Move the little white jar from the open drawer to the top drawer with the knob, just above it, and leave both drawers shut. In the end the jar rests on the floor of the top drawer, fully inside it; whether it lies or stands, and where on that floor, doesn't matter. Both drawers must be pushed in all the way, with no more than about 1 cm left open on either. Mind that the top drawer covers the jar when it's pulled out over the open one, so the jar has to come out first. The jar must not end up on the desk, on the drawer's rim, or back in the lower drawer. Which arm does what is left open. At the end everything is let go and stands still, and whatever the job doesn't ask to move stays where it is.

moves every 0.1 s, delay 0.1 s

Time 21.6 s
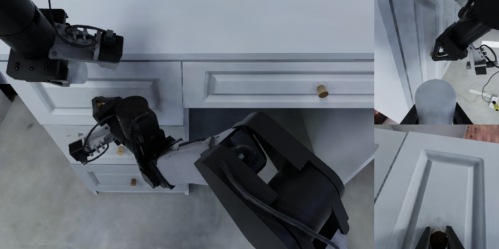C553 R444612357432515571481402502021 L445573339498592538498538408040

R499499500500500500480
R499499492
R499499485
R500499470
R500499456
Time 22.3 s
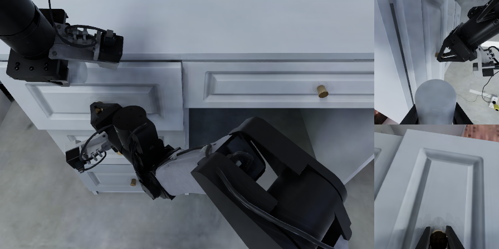C553 R444612351433513573481402501021 L445573339498592538498538408040

R500499454498498499490
R500499446498498499490
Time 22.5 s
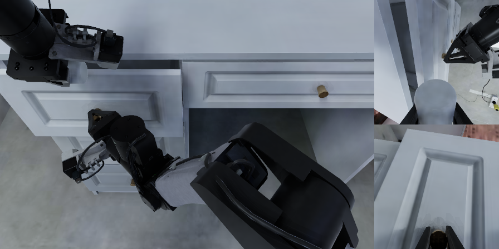C553 R444612346433513573481402501021 L445573339498592538498538408040

R500499456498498499490
R500499456498498499490
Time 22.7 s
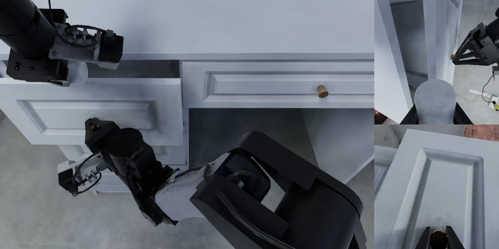C553 R443611339433513573482402501021 L445573339498592538498538408040

R500499455498498499490
R500499446498497499490
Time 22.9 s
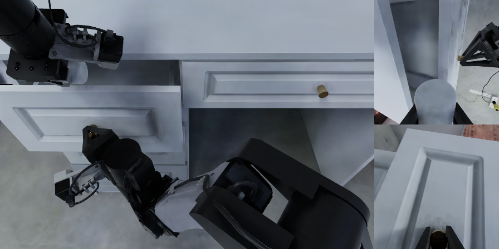C553 R443611335433513573482402501021 L445573339498592538498538408040

R500499455498497499490
R500498455498497499490
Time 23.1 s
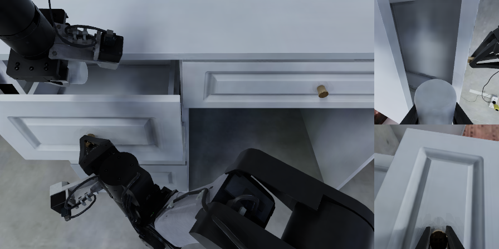C553 R443611328434513574482402500021 L445573339498592538498538408040

R500498456498497499490
R500499451498497499490
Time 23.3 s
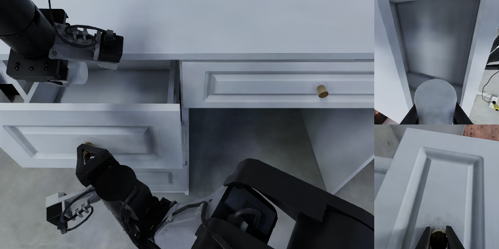C553 R443611324434513574481402500021 L445573339498592538498538408040

R500498456498497499490
R500498461498497499490
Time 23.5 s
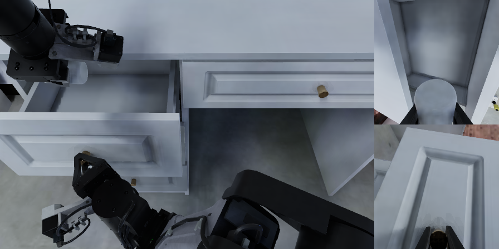C553 R443611318434513574481402500021 L445573339498592538498538408040

R500498467498497499490
R500498469498496499490
